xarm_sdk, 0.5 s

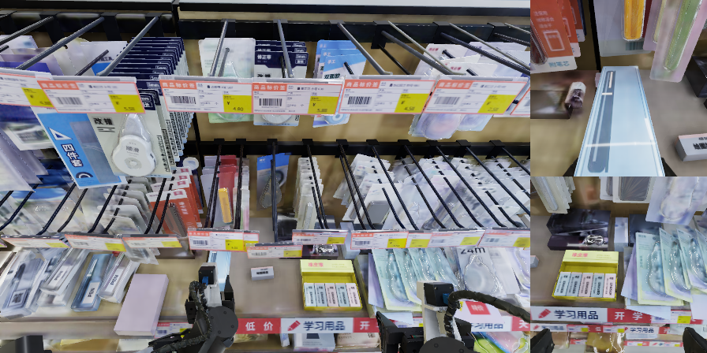R 108 -274 215, 84 -1 -54, 0 -100 2, 93. L 247 84 91, 96 -3 -29, -2 -100 2, 51. Camera -63 -7 737, 71 -4 -70, -4 -100 2
right.set_servo_cartesian([108.1, -274.3, 215.2, 178.4, -57.1, 1.5])
right.set_gripper_position(850)
left.set_servo_cartesian([246.7, 83.8, 91.4, 176.9, -73.0, 1.5])
left.set_gripper_position(461)

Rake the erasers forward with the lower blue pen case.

right.set_servo_cartesian([108.2, -274.4, 215.3, 178.4, -57.1, 1.5])
left.set_servo_cartesian([263.9, 90.5, 84.1, 180.4, -72.8, -1.4])
left.set_gripper_position(94)
